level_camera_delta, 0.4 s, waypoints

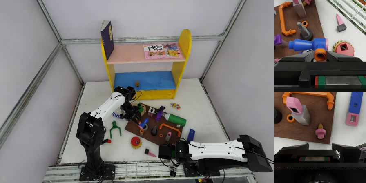R 208 816 221, 11 92 37, 95 1 -30, 55. L -4 716 360, 49 82 -31, -63 8 -77, 22. Camera 877, -1 76 65, 100 2 0

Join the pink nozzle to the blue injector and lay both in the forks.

R509525528501501498501 L501499500500500500489
